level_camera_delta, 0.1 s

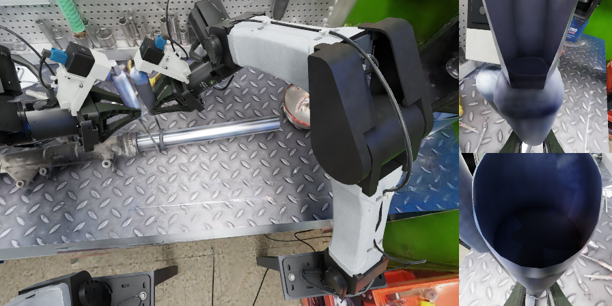R -129 433 276, -84 42 -34, -31 15 94, 22. L -152 378 232, 80 42 43, 52 -14 -84, 21. Camera 552, 4 93 38, 100 -5 0

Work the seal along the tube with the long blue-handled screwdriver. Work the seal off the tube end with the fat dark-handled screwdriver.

R500500500500500500478 L506499501501503501479
